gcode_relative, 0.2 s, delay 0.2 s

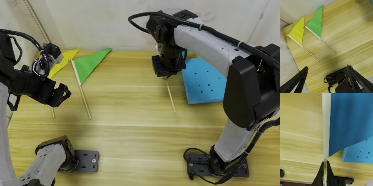R 288 -77 104, 1 0 -100, 21 -98 0, 5. L 182 265 200, 37 -18 -91, -43 -90 0, 91. Camera -78 -5 715, 44 3 -90, 3 -100 -1

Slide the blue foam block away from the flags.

T1 G91 G1 X0.0 Y29.3 Z-3.2 A0.0 B0.1 C-0.6 S0.0
T2 G91 G1 X0.0 Y0.0 Z0.0 A0.0 B0.0 C0.0 S91.8
